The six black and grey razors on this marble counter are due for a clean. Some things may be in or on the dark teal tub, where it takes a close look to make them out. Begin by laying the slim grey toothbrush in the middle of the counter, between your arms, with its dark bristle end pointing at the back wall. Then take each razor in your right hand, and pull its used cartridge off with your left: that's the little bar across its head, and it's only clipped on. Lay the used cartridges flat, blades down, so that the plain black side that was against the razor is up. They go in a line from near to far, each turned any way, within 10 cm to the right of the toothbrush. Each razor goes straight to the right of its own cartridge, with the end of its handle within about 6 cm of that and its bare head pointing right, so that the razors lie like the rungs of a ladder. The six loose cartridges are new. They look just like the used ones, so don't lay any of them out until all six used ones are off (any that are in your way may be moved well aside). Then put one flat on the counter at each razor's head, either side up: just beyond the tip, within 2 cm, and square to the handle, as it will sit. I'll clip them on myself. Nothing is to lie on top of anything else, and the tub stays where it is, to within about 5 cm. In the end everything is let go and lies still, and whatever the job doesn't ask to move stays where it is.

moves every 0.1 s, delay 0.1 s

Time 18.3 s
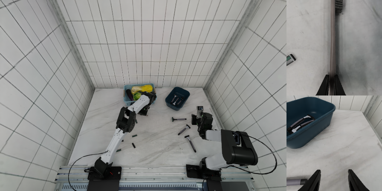C549 R603706378507552585599488499047 L499720386472596510534500594008

R485500497491485477500 L537474481505528493494
R486500496491485477500 L535477479505528493494
R486500495491484477500 L533479477505528493494
R487499495492484478500 L532480476505529493494
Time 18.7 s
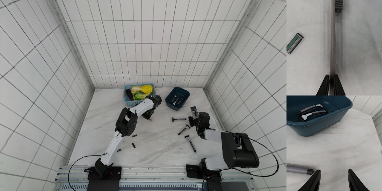C549 R599708376505557582595471514047 L507717378477596515556500583008

R487499494492483478500 L530480474506529493494
R487499493492483478500 L528480474506529493494
R487498493492483478500 L526481472506529493494
R487498492492482478500 L525482472506529492494
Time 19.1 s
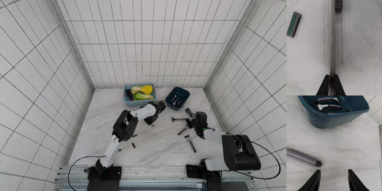C549 R593709373503564577582454535047 L513716366484596521579500561008

R488498491492482478500 L522484470506529492494
R489498490492482478500 L520485469506529493494
R489498490492482479500 L518486469506529493494
R489498489492481479500 L517487468506530493494
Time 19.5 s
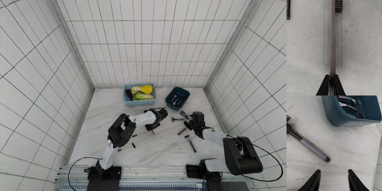C549 R589710370502569572563443553047 L516717353491596525593499536008

R490497489493481479500 L514490469506529493494
R490497488493481479500 L513491470506527493494
R491496487493480480500 L513495478505523493494
R491496487493480480500 L513498483504519494494
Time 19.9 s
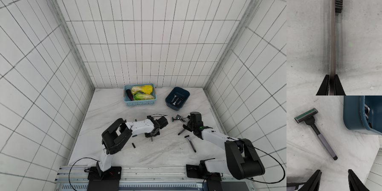C549 R586710366502573568543438565047 L516718343497596527599499513008

R492496487493480480500 L512501492503512495494
R491496486492480480500 L511502497502508496494
R492496486492480480500 L511499500502505495494
R493495485492479480500 L509500501501503496494
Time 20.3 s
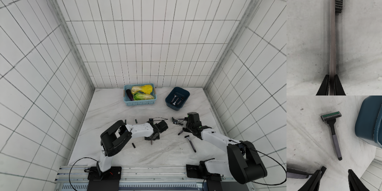C549 R582710362502577564518437576047 L517720340500596528600499501008

R495496484493479481500 L507501500500502497494
R495496483493479481500 L506501499500502497494
R496496482493479481500 L506500499500501497494
R495495483492478481500 L506498499501501496494
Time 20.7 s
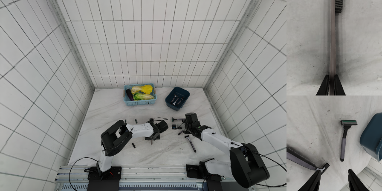C549 R580709357503581559488442580047 L517721340501596528600499500008

R498495488494484486500 L506498499501501496494
R499495489495485487500 L506498499501501496494
R500495488495486487500 L505498499500501497494
R499495488495486487500 L504498499
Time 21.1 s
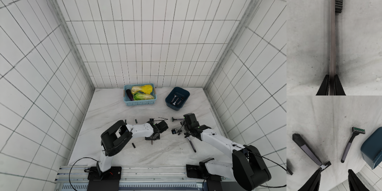C549 R578709354504583556468448579047 L518721340502596529600498500008

R499494489495487488500 L503497499
R500494489495487488500 L502497499
R500495490496489490500 L501498498
R501495491496490491500 L500498498
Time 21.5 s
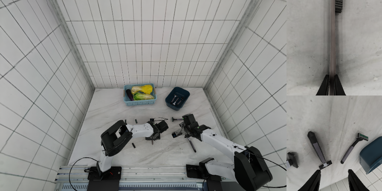C549 R578708351505585553454455576047 L519721340503596529600497499008

R501495492497492492500 L500498499
R501495494498494494500 L500498499
R501494496498496496500
R502495498499498497500
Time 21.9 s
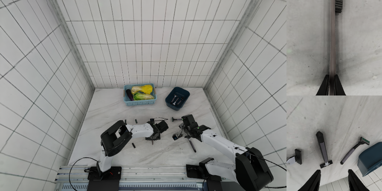C549 R577708350506585552448458574047 L519721339504596528600496499008

R502495498499499498500
R502495499 L499499501
R502495499 L499499501
R501496499
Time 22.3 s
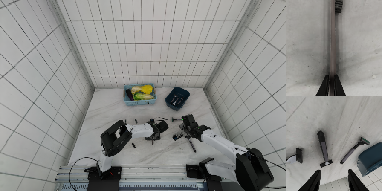C549 R577708350506585552446459574047 L519721339504596528600496499008

R501498499
hold
hold
hold
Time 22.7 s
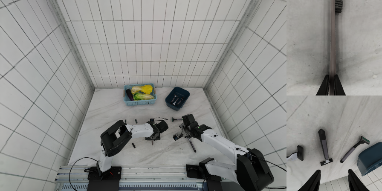C549 R578707349507586551446460574047 L519721339504596528600496499008

hold
hold
L500499501501500500516
L500499501501500500516
L500499501501500500513
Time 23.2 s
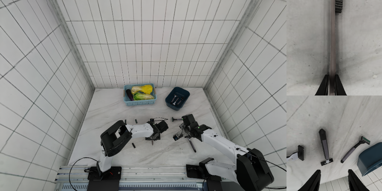C549 R578707349507586551446460574047 L519721339504596528600496499015

hold
hold
hold
R499501501499500499500 L500495500501500499500
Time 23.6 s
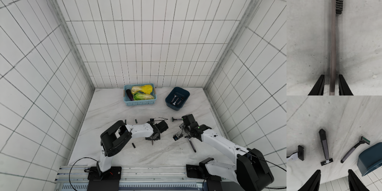C549 R578707349507586551446460574047 L519720339504596528600496499022

R499503500497499498500 L501491499502500498500
R499509499494499496483 L500480498503501495500
R501517497489499494483 L498473496504501494500
R502522495487499493491 L490467494504501494540
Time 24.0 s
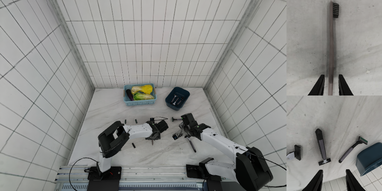C549 R577708350508587549444463574030 L519715339508595531600492498022

R503523494486499492500 L485464493503501495540
R503519493489499494500 L483474493501501497523
R503518493490499495500 L476480491
R503518494492499495500 L468485489498500502500
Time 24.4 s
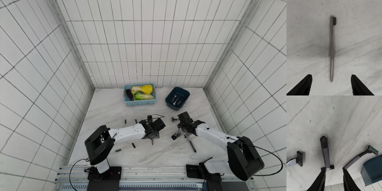C549 R577713350512590541442473577030 L516702337516592536599484496062

R503518495492499495500 L462484488497500504500
R503518495494500496500 L460483487497500504500
R503515496495500497500 L459485485497500504500
R503514497497500498500 L458490483496501505500
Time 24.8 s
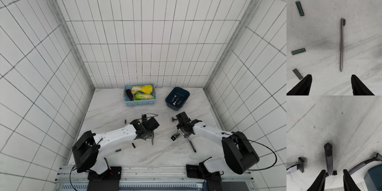C549 R577717350515592536441479578030 L504694334515592537599485497062

R503513497497500499500 L466496486495501505500
R503512497497500499500 L472498487495501505500
R504512495497500498500 L476501487495501504500
R504512494496500498500 L477502487495501503500
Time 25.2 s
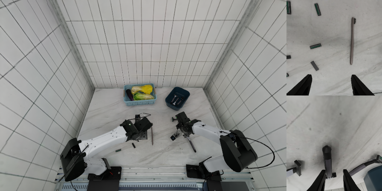C549 R577718351515592537441479578030 L495690330512593536599489496062

R505511493496500498500 L480502489495500502500
R505511493496500498500 L485502491496500502500
R505511493496500498500 L489504492496500502500
R505511493496500498500 L491505493496501502500
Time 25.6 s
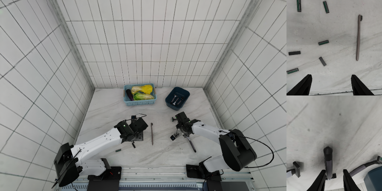C549 R576718351515592536441479578030 L490689328511593535599489497062

R505510493497500499500 L491504494496500502500
R504507493 L491504494496500501500
R502504495 L491504494496500501500
L492504494497500501500
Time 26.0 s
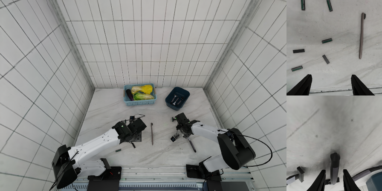C549 R577720349516593534440482578030 L487688327510593534600491497062

L495505496497500501500
L498506497497500501500
L499506498497500501500
L500506499497500501500
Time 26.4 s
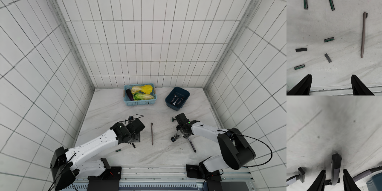C549 R577721349516593534440482578030 L486688326509594534600491497062

L500506499497500500500
L500506499
L501505499
L502503499
L502501500
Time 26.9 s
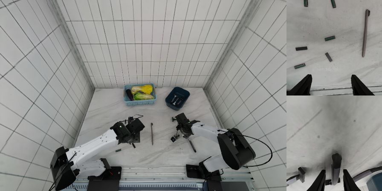C549 R577721349516593534440482578030 L485689325509594532600491497062

hold
hold
hold
hold
R500500500500500500470
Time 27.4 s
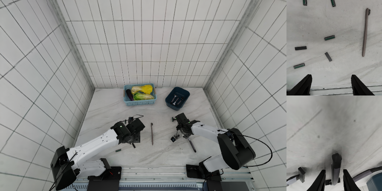C549 R577721349516593534440482578030 L486689325509594531600491497062

R500500500500500500470
R500500500500500500488
R500500500500500500489
R500500500500500500489
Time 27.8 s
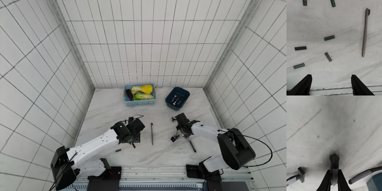C549 R577721349516593534440482578012 L486689325509594531600491497062

R500496500501500500490
R499492499503499501490
R492485494505498502490
R484479490507496503490
R475477483506494502490
R471478476504494500490
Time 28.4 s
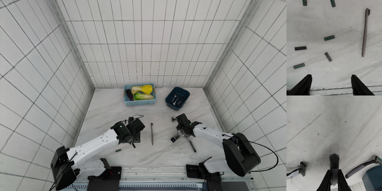C549 R574716348512591540439475575012 L486689325509594531600491497062

R476483475502496499490
R479484474502496498490 L504498502500501501500
R478483474503496497490 L507497504
R474480473504495497490 L510494506500503501500
